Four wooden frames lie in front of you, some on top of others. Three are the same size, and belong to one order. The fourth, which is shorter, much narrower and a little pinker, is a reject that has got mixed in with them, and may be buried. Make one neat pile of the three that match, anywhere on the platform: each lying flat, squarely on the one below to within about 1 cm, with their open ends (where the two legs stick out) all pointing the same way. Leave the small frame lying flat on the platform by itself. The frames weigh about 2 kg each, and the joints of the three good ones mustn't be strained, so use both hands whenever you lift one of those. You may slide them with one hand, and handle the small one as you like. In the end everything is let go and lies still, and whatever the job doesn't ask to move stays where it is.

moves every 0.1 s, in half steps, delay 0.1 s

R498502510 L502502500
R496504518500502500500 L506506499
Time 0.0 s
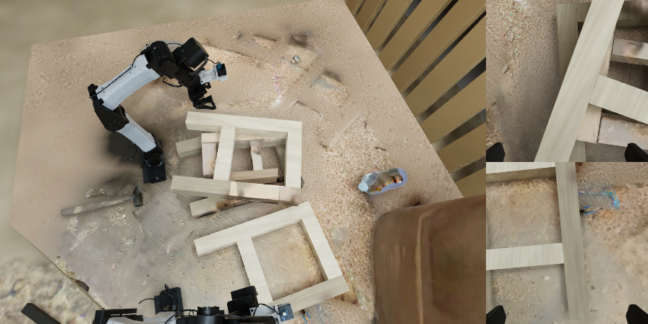C563 R510703247544589512524502403095 L472701418547588511522500402095

R493512544502504498500 L515512499500504500500
R491516564503508496500 L523518497500508498500
R490516578504512493500 L529522498500508498500
R494508580504518489500 L535524497500510498500
R497508577507522487500 L538522495501512496500
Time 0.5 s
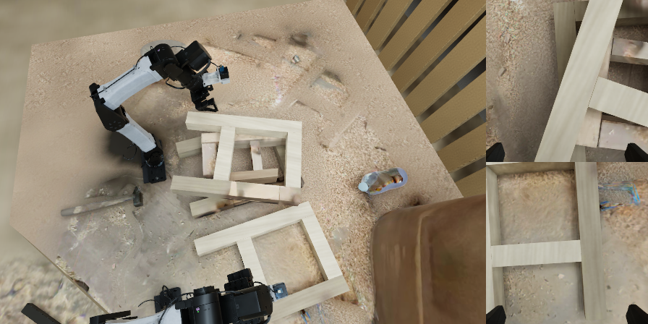C563 R507708261541590513526503403095 L474705418546588509520500402095

R504502550507522487500 L531516496501510496500
R506504548507524487500 L529516496501510496500
R505504556505522487500 L534516495501510494500
R499508573505520487500 L536522493499512496500
R503506558506518489500 L530518494499510496500
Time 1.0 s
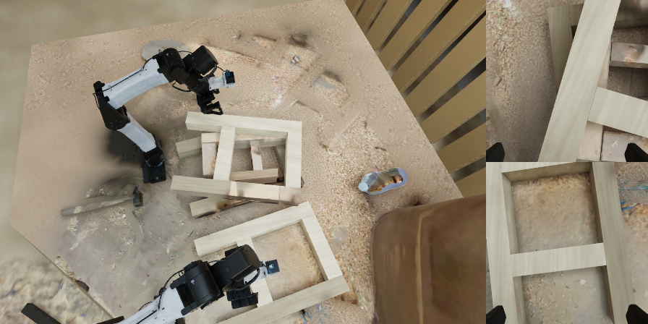C563 R504710275545588513520503402095 L479709417548588508515501401095

R507512555504522491500 L532516494499512496500
R508514561504522491500 L534516493499512496500
R505518577504520491500 L538520492499514496500
R506514560504518491500 L530518492499512496500
R507510557504520489500 L530518492499512496500
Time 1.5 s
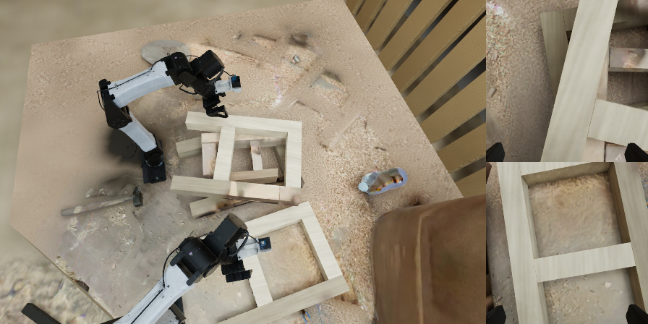C563 R502715290547587510515504401095 L484713417548587506510501401095

R506508560507520487500 L533516490499512496500
R502510578507520487500 L537520489497514495500
R506504562506516489500 L531518490497512495500
R509500565507518487500 L531520490497510495500
R507496567509518486500 L533518490499512496500
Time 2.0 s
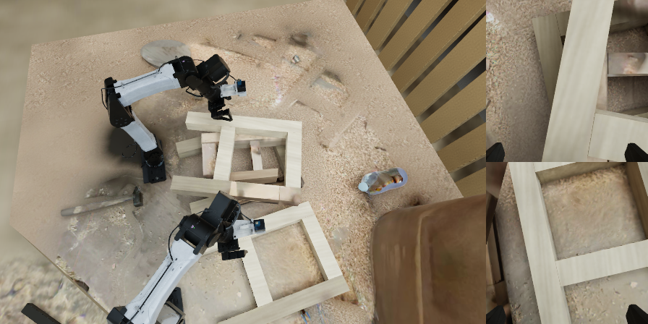C563 R500720301550587507508504400095 L488717417549587504506501400095

R504498582507518485500 L537520489499514496500
R503500564506516489500 L530518492496512497500
R506502562506516489500 L531520490496512497500
R503502564507518487500 L531518488497512495500
R500502580505518487500 L535524489497514495500
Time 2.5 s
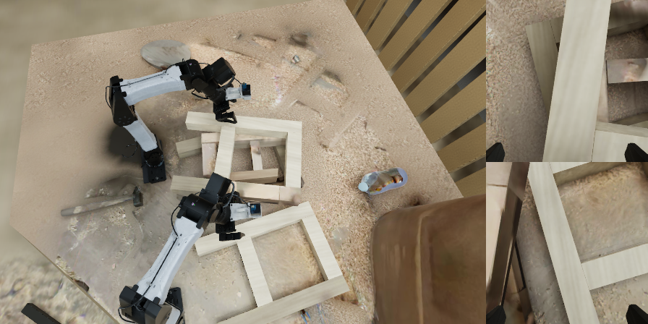C563 R499722316553584506502506400095 L493720416550586502501502400095

R499504563502514488500 L529520490497512495500
R501510557500514490500 L531520490499512496500
R500508551500516490500 L533518488499512496500
R500504561502516488500 L533520488497512495500
R495508556500512490500 L531520490496512497500
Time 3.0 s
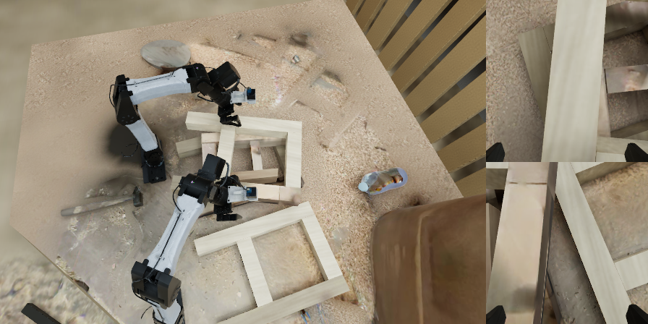C563 R497725332557582506496510401095 L498725415551586500496502400095

R496510540498512491500 L524516491496510497500
R500506529496512491500 L522512490496510497500
R503502523498510491500 L520510490496510497500
R502502519496508491500 L518510489496508497500
R501502515495506493500 L517508489496508497500
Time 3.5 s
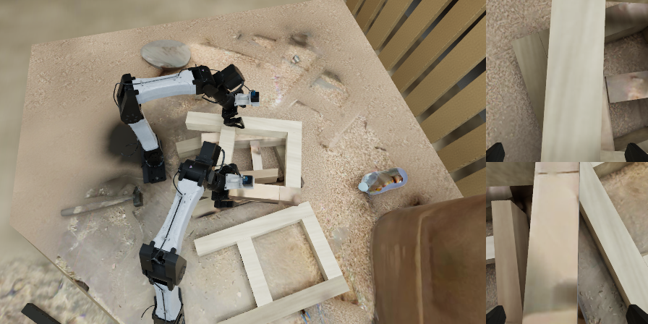C563 R496727340558581504492511401095 L501727415551586498493502400095

R502502513495506493500 L515506489496508497500
R502502511493506493500 L512508490496508497500
R500504510493504493500 L512510490496506499500
R500504510493504493500 L512510490496506499500
R501504504493504493500 L510508490496506499500
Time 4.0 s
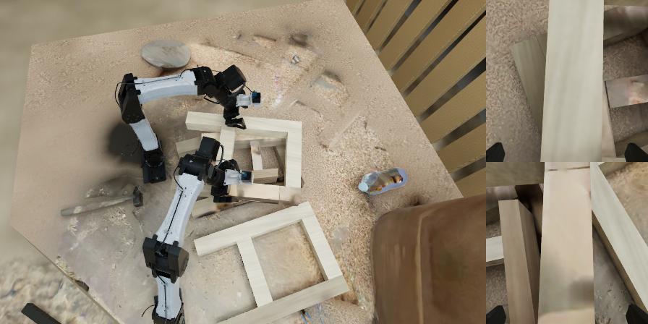C563 R495728344559581504490512401095 L502728415552585497492502400095

R502500500493504493500 L508506489496506499500
R505500497493502493500 L506504491496506499500
R505498497493502493500 L506504491496506499500
R505500497495502495500 L506504491496506499500
R503500496495502495500 L506504493
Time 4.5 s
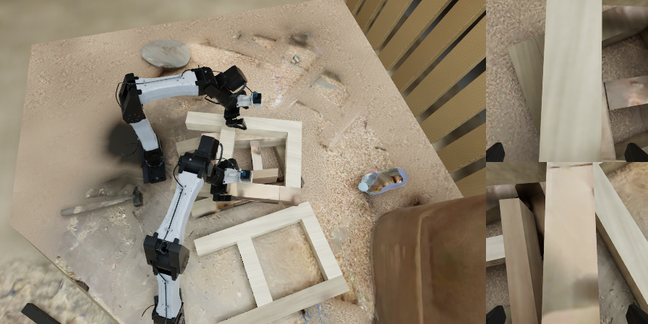C563 R495728344559580503489511401095 L503729415552585496490501400095

R503500496495500495500 L503502495
L503500496
hold
hold
hold
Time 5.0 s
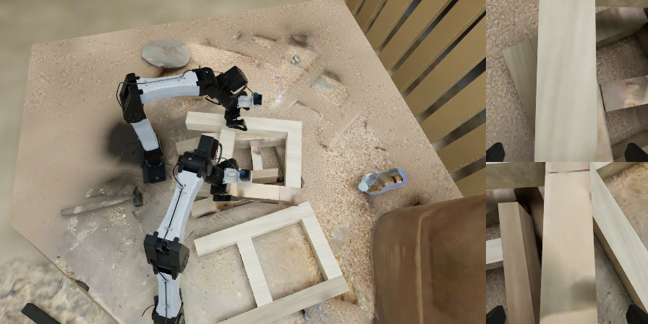C563 R496728344561579501489509401095 L503729414552585494489500401095

hold
hold
R506520501496500501500 L504516501
R510538500494500501500 L508530500
R515552499489500502500 L512544500
R517558497489500502500 L514546501
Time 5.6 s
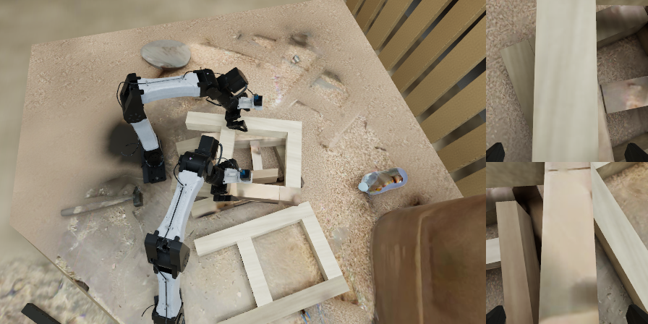C563 R496731344561579499489507401095 L504733413552585494488500401095

R516552499489498502500 L514536503
R517538497492500500500 L511520504
R519530498494500501493 L511512504503496496493
R517526495496500499493 L509512504503496496493
R515528495496500501495 L507518504
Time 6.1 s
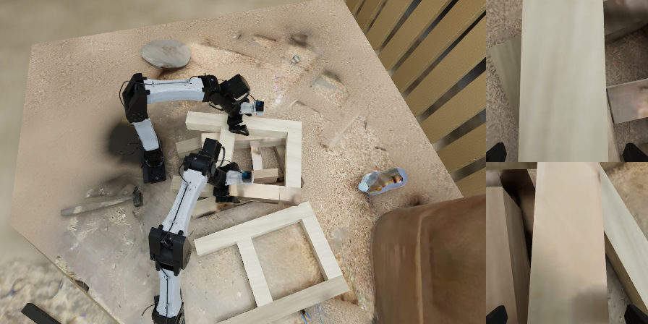C563 R497738345561579496490503401090 L506738413552585493487500401090

R516528493494500501500 L505520505
R513520495 L505514507
R513522495496500501488 L505512507502494500488
R512524492494500501488 L503512507502494500488
R510522492494500501493 L501510506502494500493
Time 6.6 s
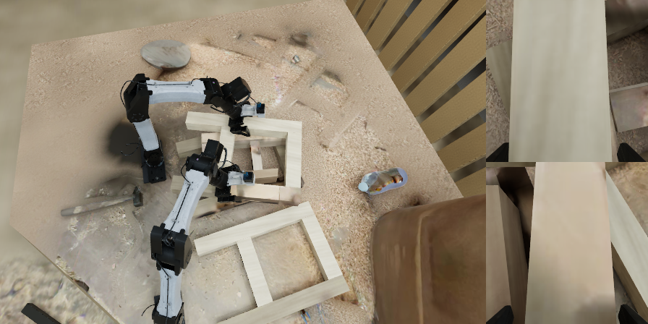C563 R498740345561579495490502401077 L507740413553585493487500401077

R508520491493500503500 L498508508
R506518491495500503500 L498504508
R504516491 L498500508
R504516491 L496502507502494502500
R504516491495500503500 L496502507
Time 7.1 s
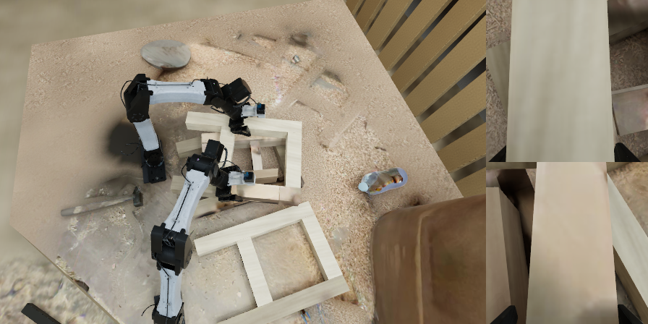C563 R499740345561579495490502401077 L507741413553584494487500401076

R504516491495500503500 L496500507
R504516491 L496500507
R502514492 L497500505
R497512493495500503500 L497500504
R495510495495498503500
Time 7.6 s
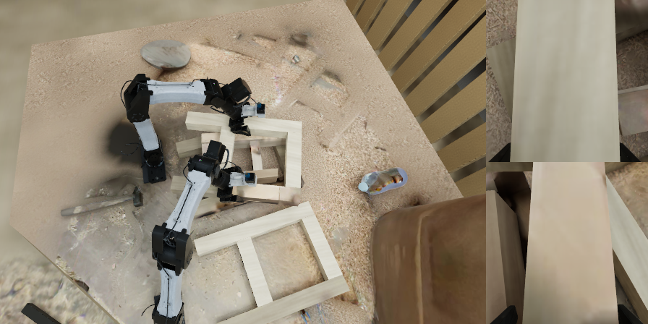C563 R500741344562578494489502401077 L507741413553585495489501401076

R493508496
R495508497497498504460 L498500500500500502460
R493508496497498504460 L498500500500502500460
R493506496497498505460 L498500500500502500460
R492506498497498505460 L500498500500502500460
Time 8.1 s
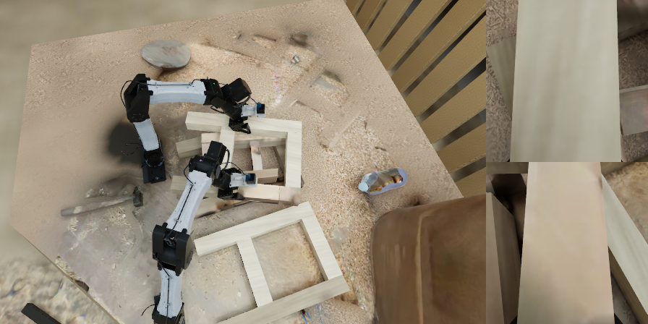C563 R500741344562578494488501401053 L507741413552585495489501401055

R492506498497498505460 L500498498500502500460
R492506500499498506460 L500498498500502500460
R494506501
R494506501
R494506501
R494504501
R494504499
R496504499
R496504499
R496504499
R496504499
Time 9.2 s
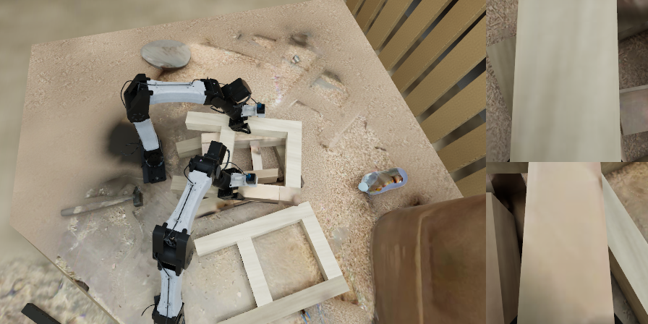C563 R500741344562578494488501401053 L507741413552585495489501401055

R496504499
R496504499
R496504499
R496504499
R496504499
R496504499
R496504499
R498504498
R498504498
R498504500
R498504498
R496504499
R498504498
R500474500 L500476498
R502444502496500499490 L501452496496500499490
R502424502 L500430498
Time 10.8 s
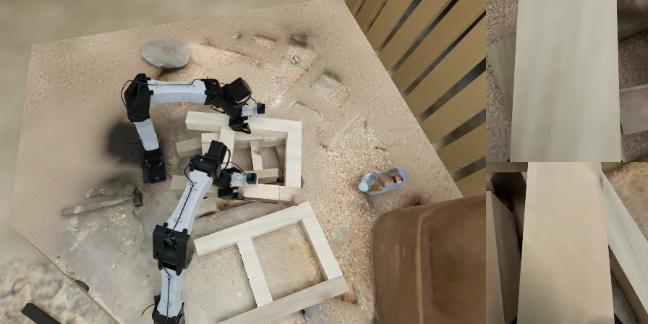C563 R499741345558581493488500401053 L506741414550586495488501401055

R507406497497498493490 L501410494497498495490
R513414488497498485490 L507418487496496491490
R519426486498498479490 L514426482497496485490
R529440479499498475490 L525438477496496481490
R534446474501496474490 L528442471496496479490
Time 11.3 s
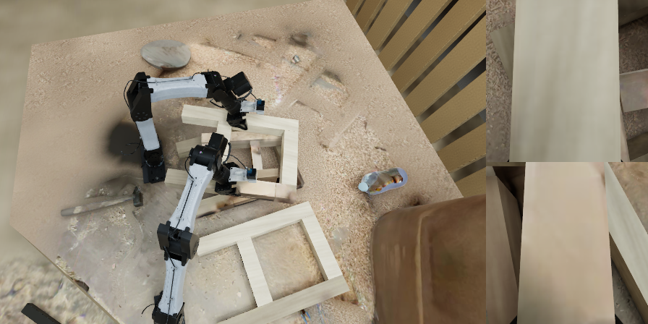C563 R497737346551586492488498401053 L503738415544590494488500401055

R544450456501494474490 L532444453498494479490
R551450439499492473490 L534448435497492477490
R562444417497488475490 L538450414493488476490
R569440404497484475490 L541448400491486472490
R564436417497486475490 L540442414492486470490
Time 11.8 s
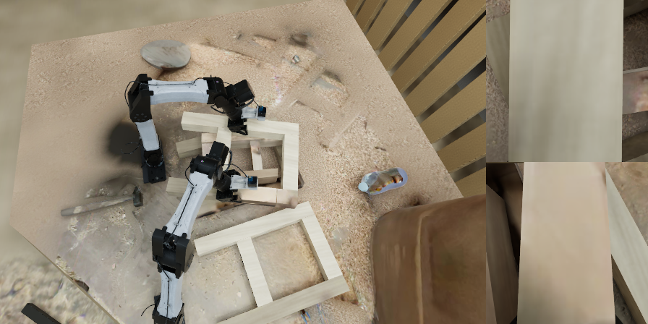C563 R498740339552585495490500401053 L504740409540592498491502400055

R565434419499484475490 L538440414492486470490
R567434420501484474490 L538438416494484468490
R566436417501484474490 L538438414494484468490
R568432408499484473490 L540440404492486468490
R572432407500484471490 L542442402493486466490
